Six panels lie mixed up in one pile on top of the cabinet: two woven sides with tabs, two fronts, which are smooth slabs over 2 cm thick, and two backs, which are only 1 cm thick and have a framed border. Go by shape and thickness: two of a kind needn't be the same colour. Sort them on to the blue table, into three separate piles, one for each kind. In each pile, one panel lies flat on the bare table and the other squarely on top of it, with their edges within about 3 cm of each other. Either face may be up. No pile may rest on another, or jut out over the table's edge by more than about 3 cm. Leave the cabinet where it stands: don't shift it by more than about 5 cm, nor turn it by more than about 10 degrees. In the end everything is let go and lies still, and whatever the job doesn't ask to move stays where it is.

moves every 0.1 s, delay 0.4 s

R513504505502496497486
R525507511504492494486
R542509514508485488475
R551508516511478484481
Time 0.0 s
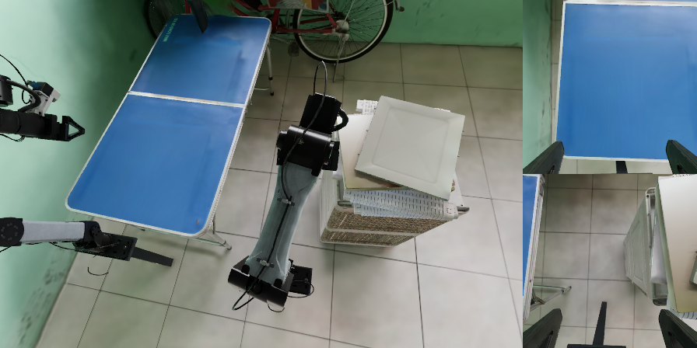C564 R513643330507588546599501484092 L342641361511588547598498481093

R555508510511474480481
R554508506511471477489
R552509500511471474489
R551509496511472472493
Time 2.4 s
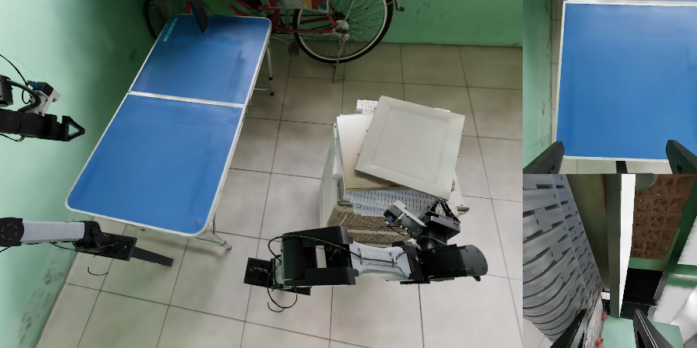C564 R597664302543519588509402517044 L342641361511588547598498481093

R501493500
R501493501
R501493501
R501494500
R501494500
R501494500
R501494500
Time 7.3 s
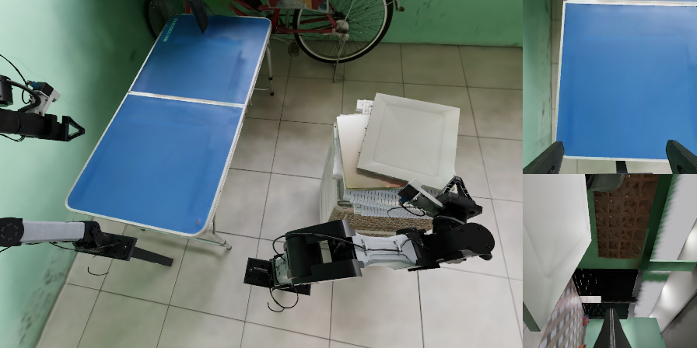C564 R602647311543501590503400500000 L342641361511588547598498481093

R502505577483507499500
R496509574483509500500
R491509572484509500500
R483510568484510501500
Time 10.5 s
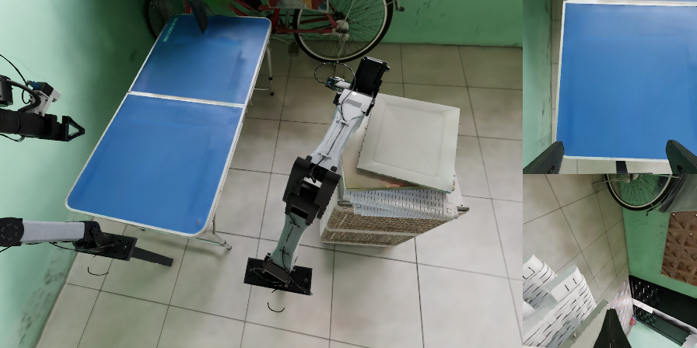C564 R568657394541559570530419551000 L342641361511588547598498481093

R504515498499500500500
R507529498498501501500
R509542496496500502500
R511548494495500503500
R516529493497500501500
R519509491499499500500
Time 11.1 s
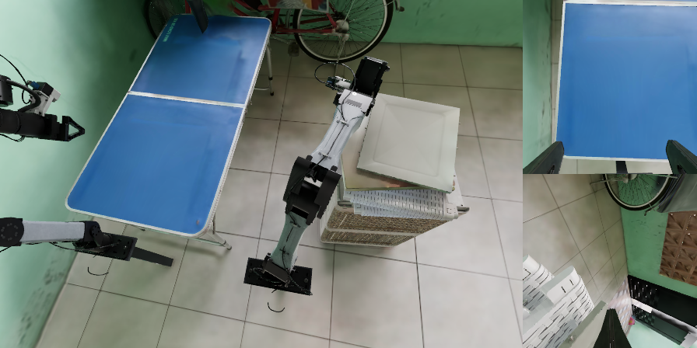C564 R568658395542557571529418549000 L342641361511588547598498481093

R521500489
R521499488499497500500
R521499488499497500500
R519499489500496500500
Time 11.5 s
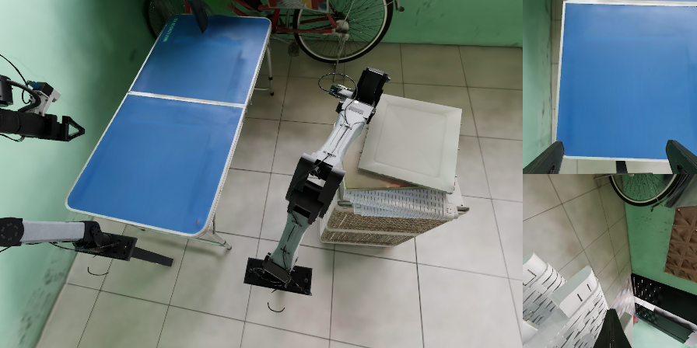C564 R574666393543559568531419550000 L342641361511588547598498481093

R519499489500496499500
R518500488500496500500
R518500488500497500500
R518500488500497500500
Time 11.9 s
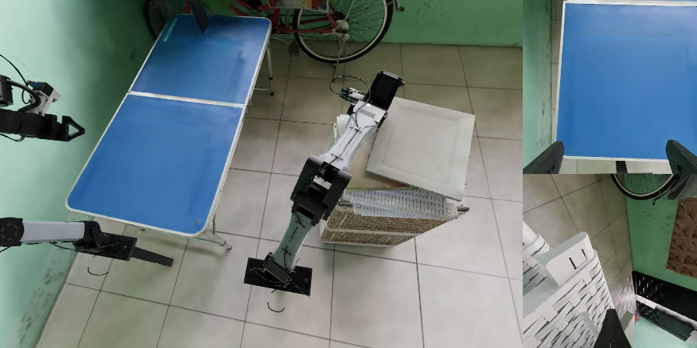C564 R581665389543559568532419550000 L342641361511588547598498481093

R518500487499496500500
R517500487499496500500
R512492490500496499500
R506485494500496500500
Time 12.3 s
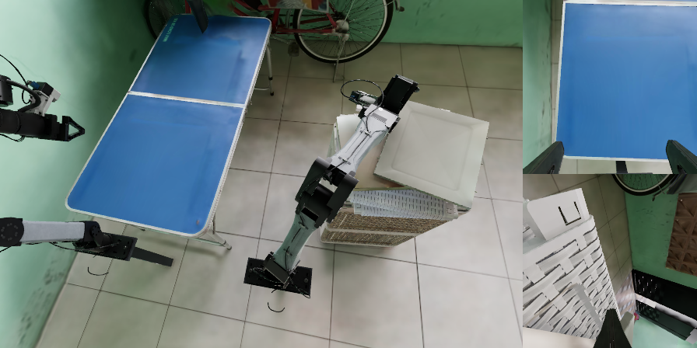C564 R588665384544559568532419550000 L342641361511588547598498481093

R502474497501496499516
R502464498502496498516
R508466486504496497529
R514472475505496496518
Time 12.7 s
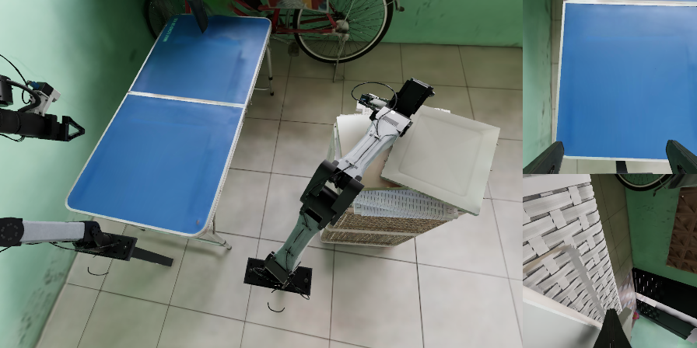C564 R593663380543560567532420551000 L342641361511588547598498481093

R524483454507495496515
R527482440509494494508
R523479429511492493506
R517478426512491492500
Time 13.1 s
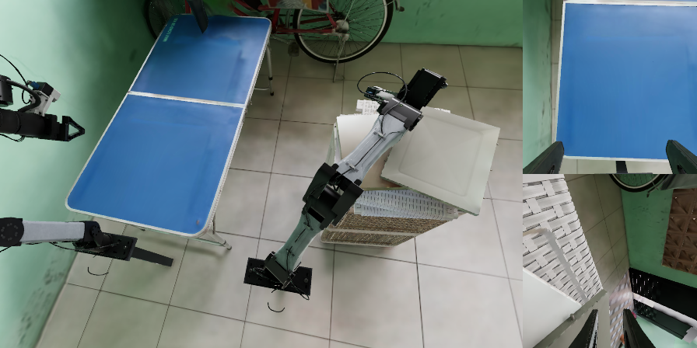C564 R596654377544558569531418549033 L342641361511588547598498481093

R507481426512489492500
R500485427512488492500
R491487427512487493500
R485487427513487493500
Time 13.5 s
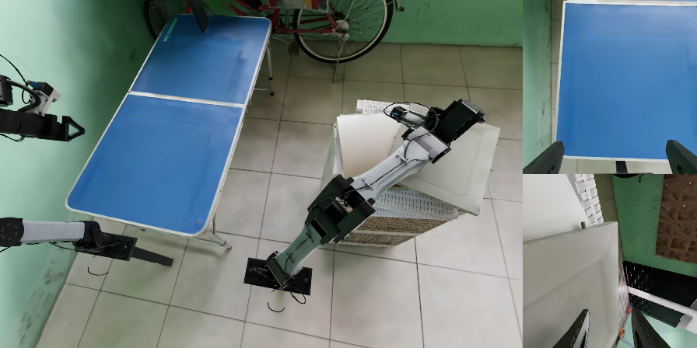C564 R611653354548548573526412540042 L342641361511588547598498481093

R476486427513487492500
R470486428514487491500
R462486430514487491500
R456487432514486492500
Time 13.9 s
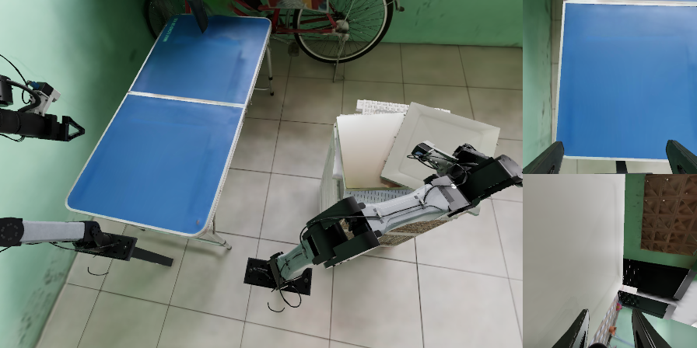C564 R616653326549536580520407530042 L342641361511588547598498481093

R451491439514487494500
R448494446514487494500
R456516468511488499500
R467537485509489504500
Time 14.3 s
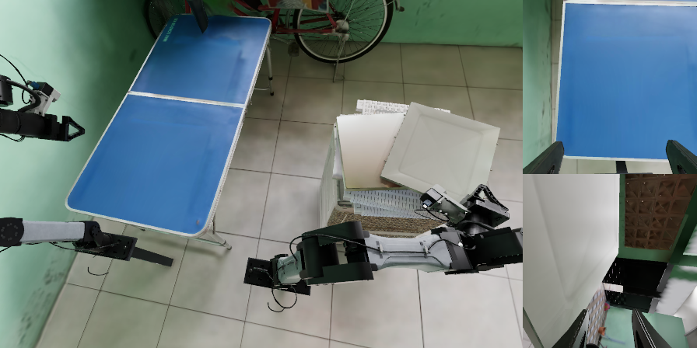C564 R612651298549520585511402517042 L342641361511588547598498481093

R480538510506491505500
R491536525504493506500
R494518520503495505500
R494503511501497503500
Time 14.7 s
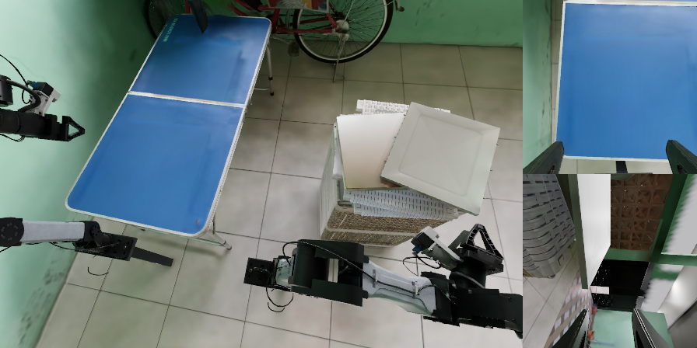C564 R603654281545508589502400508042 L342641361511588547598498481093

R495499502
R495498501
R496496501
R496496501
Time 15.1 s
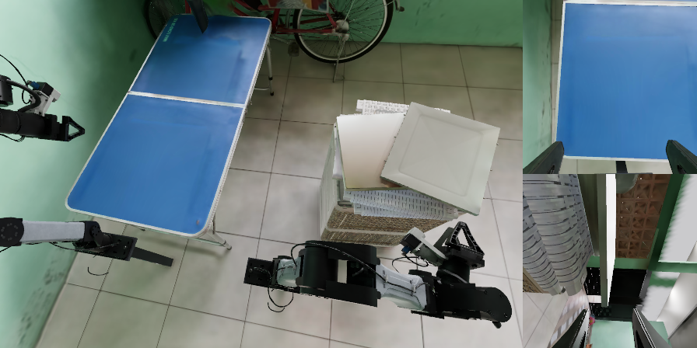C564 R602661286540506591503400505042 L342641361511588547598498481093

R496496501
R496496501
R496496501
R496496501
R496496501
R496496501
R497497501
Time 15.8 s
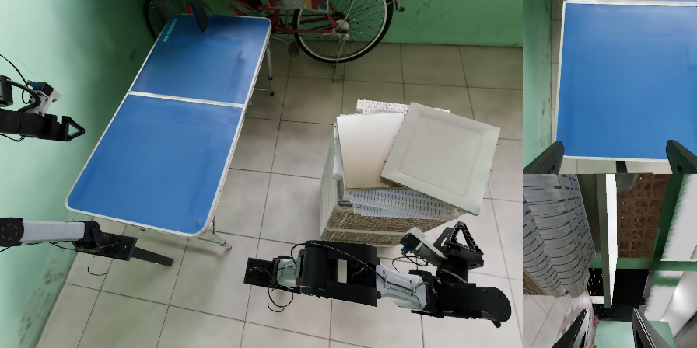C564 R602662286540506591505400505042 L342641361511588547598498481093

R497499501
R497499501
R497499501
R497500501
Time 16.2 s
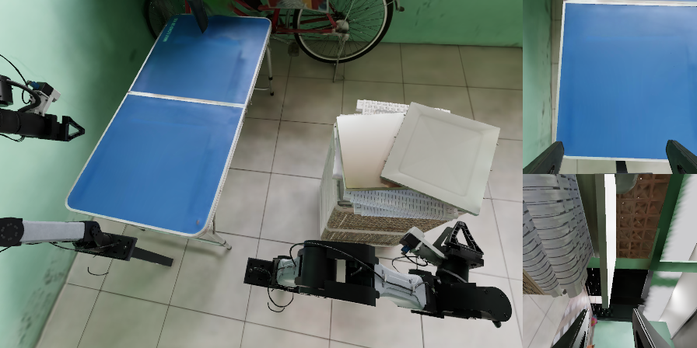C564 R602661286540506591504400505042 L342641361511588547598498481093

R497500501
R497499501
R497500501
R497500501
R497500501
R497499501
R507501505501498500500
R517503510501497501500
R524507513501496502500
R527512515501496504500
R525513516501497504500
R524510517501498502500
R521508522
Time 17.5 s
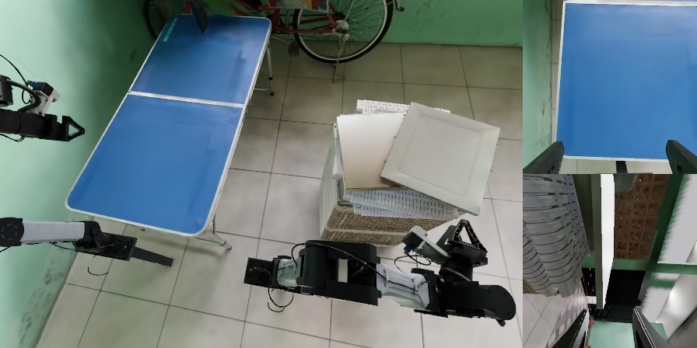C564 R606660289538505593501400506042 L342642361511588547598498481093

R518508525501500503500
R516508527501501504500
R516508527501501504500
R512509515500502504500
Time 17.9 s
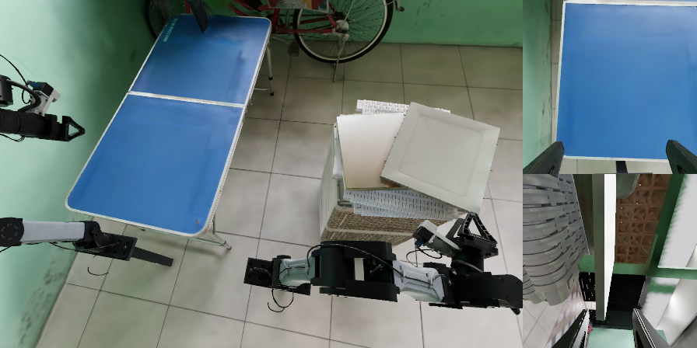C564 R611661293535505594499400505042 L342642361511588547598498481093

R507510504500502504500
R505509499500502504460
R505508499500501503460
R504507499500501502482
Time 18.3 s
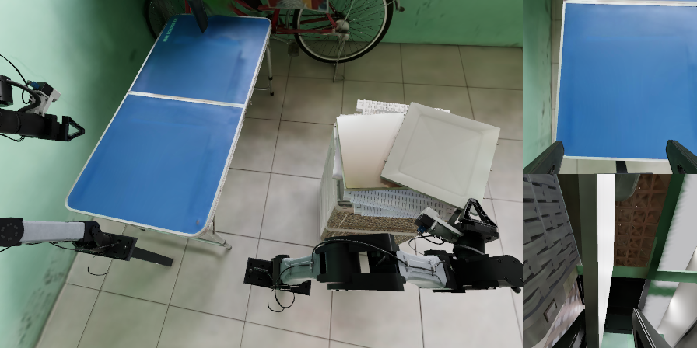C564 R613661302533505594500400505042 L342642361511588547598498481093

R504507499500501502490
R504507499500501502490
R504507499500501502490
R504481499502501498490
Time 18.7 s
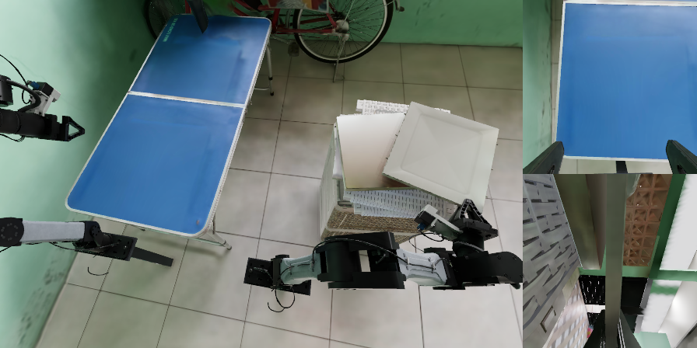C564 R614661302534505594502400505010 L342642361511588547598498481093

R503455499503500494490
R502443499504500493490
R499437500505500494490
R498463500504500500490
R499491500503500505490
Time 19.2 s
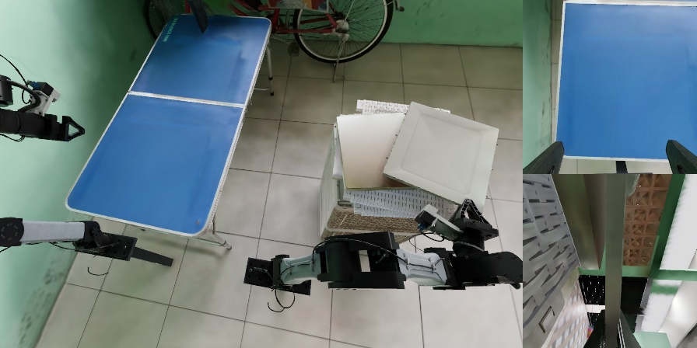C564 R614659302534505594501400504010 L341642361511588547598498481093

R501502500502500505490
R501502500501500504490
R501502500501500503490
R500502500
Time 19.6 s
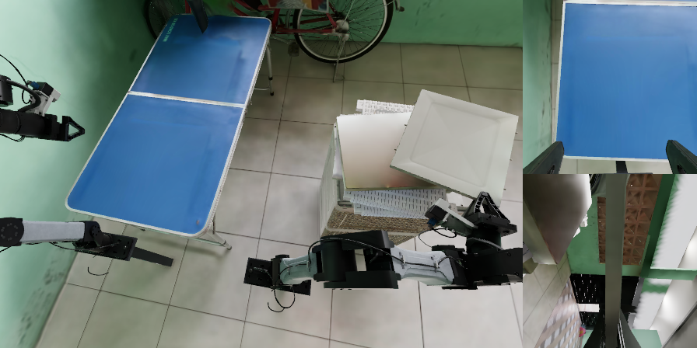C564 R615649301535501594498400501010 L341642361511588547598498481093

R500501499
hold
R501501524501498502490
R502502550501497503490
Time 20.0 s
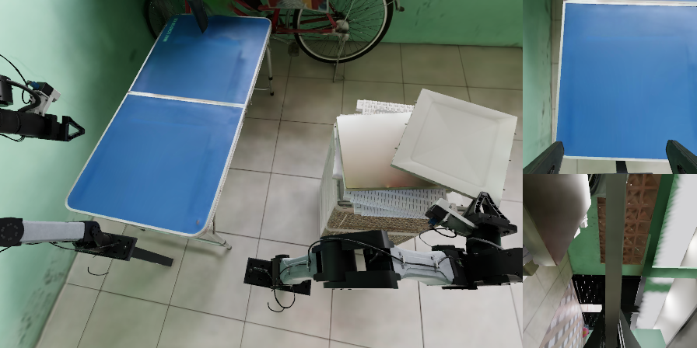C564 R615649301535501594500400501010 L341642361511588547598498481093

R498502573501495502490
R497502582501495502490
R494502579501497502490
R493502576501498502490
R488501575501498502490
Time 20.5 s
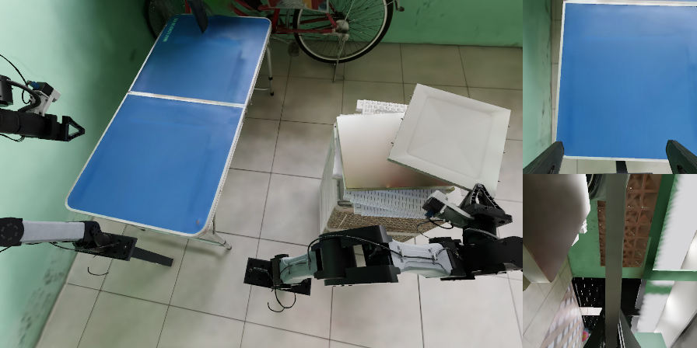C564 R612649318528501596500400501010 L341642361511588547598498481093

R484501575501498502490
R478501574501499502490
R475500573501499502490
R471499571501499502490
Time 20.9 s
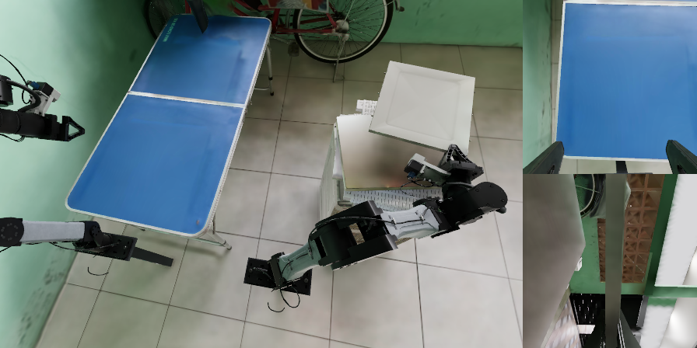C564 R607649342522501598500400501010 L341642361511588547598498481093

R468499569501499502490
R464499566501499502490
R461499565501498501490
R457499563501498501490
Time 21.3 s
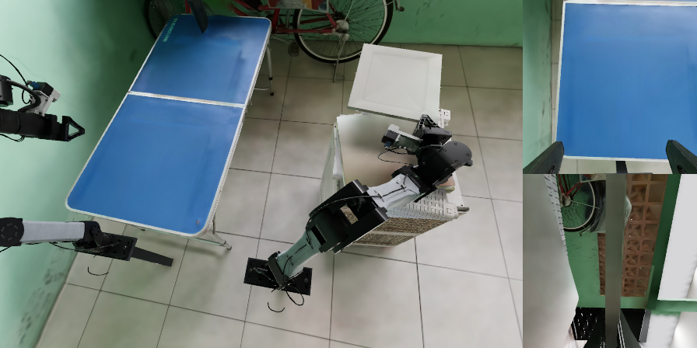C564 R595650367515502599500400502010 L341642361511588547598498481093

R454499560501499501490
R450499557501499501490
R447498555502499501490
R444497552502499501490
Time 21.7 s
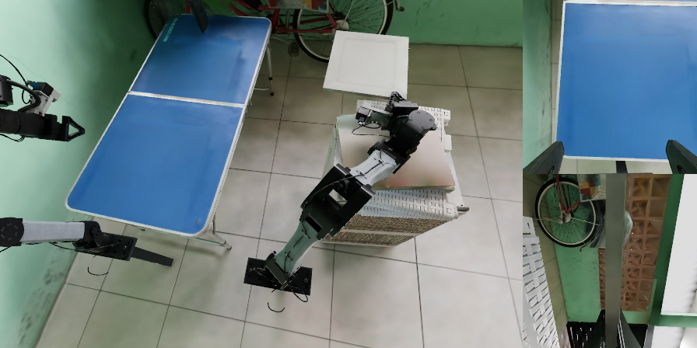C564 R577651391508503600501400503010 L341642361511588547598498481093

R443497549502499501490
R440497545502499501490
R438497542502499501490
R435499539501498501490
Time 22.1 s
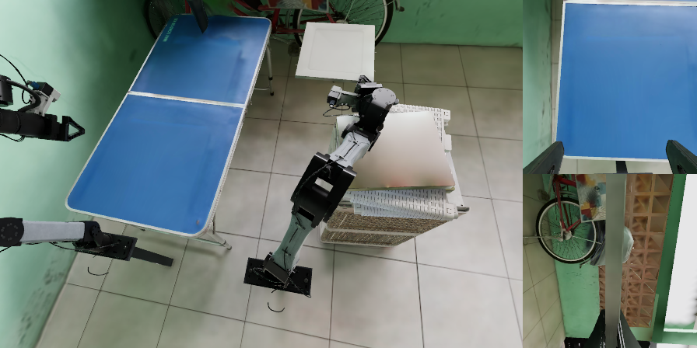C564 R558651407503504600500400504010 L341642361511588547598498481093

R433501536501498501490
R432503532502499501490
R431506529502499501490
R430508525502499501490
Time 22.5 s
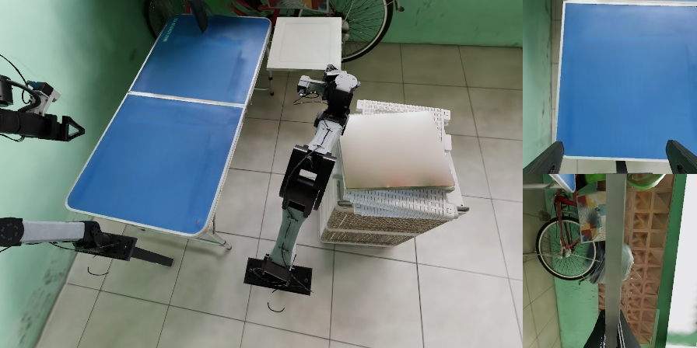C564 R534652421497504600499400504010 L341642361511588547598498481093

R429508523503499501490
R429510518503499501490
R428513515502499501490
R428516511501499501490
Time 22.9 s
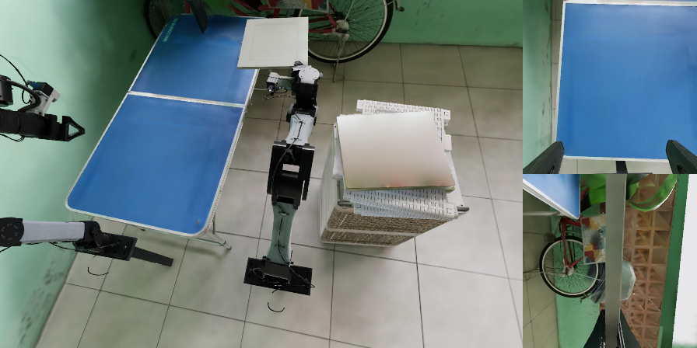C564 R508656430491506599499400506010 L341642361511588547598498481093

R428518508501499501490
R429518504502499502490
R429517501502499502490
R429517497501499503490
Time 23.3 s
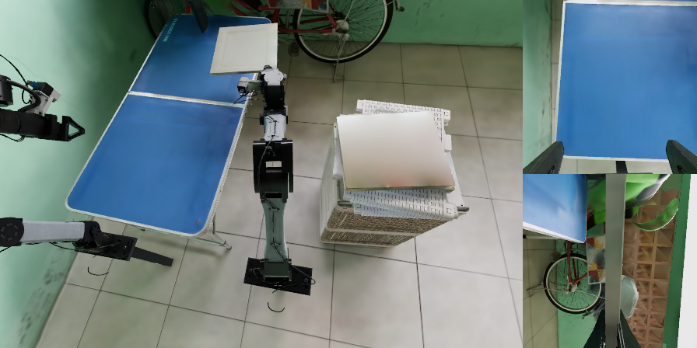C564 R482663434485508599497400508010 L341642361511588547598498481093

R428517495501499503490
R428516491502499504490
R428517488502499504490
R429518484501499503490
